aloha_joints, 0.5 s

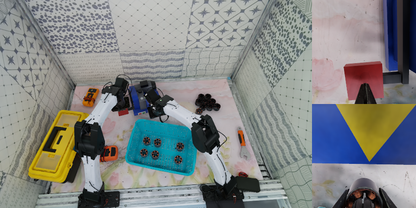R joints 38 131 113 -50 10 22, 441 2 77, 37 10 -92, 24 -97 -1, 43. L joints -16 121 109 -61 -8 -22, 467 199 115, 29 5 -96, 14 -99 -1, 2. Camera -108 22 995, 56 -2 -83, -6 -100 -1
[-0.280, 2.115, 1.906, -1.063, -0.142, -0.389, 0.02, 0.668, 2.282, 1.979, -0.880, 0.166, 0.380, 0.46]

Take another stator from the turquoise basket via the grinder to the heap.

[-0.280, 2.115, 1.906, -1.063, -0.142, -0.389, 0.02, 0.669, 2.272, 1.999, -0.879, 0.189, 0.393, 0.34]
